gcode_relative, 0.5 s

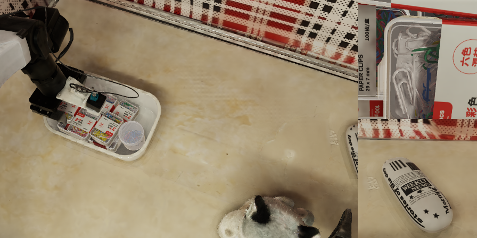R 378 -303 110, 98 -4 -22, -3 -100 5, 90. L 420 355 51, -3 -12 -99, -100 3 2, 68. Camera 169 -13 787, 38 16 -91, 36 -93 -1

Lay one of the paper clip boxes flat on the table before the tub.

T2 G91 G1 X-8.3 Y-2.0 Z66.4 A-0.4 B0.9 C0.0 S50.1
